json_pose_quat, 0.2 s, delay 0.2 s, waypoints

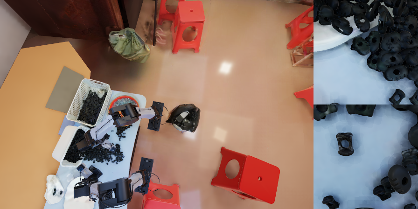R 314 33 16, 8 -5 -100, 45 89 -1, 22. L 346 218 11, 52 -48 -71, -64 -76 4, 9. Camera -53 49 1115, 5 -29 -96, -98 -19 0
{"right": {"position": [0.314, 0.033, 0.016], "rotation": [0.043, 0.232, 0.972, -0.014], "gripper": 0.022}, "left": {"position": [0.346, 0.218, 0.011], "rotation": [0.150, 0.871, -0.309, 0.352], "gripper": 0.009}}

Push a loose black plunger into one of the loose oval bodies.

{"right": {"position": [0.313, 0.032, 0.014], "rotation": [0.041, 0.231, 0.972, -0.018], "gripper": 0.000}, "left": {"position": [0.352, 0.219, 0.017], "rotation": [0.145, 0.864, -0.317, 0.365], "gripper": 0.000}}
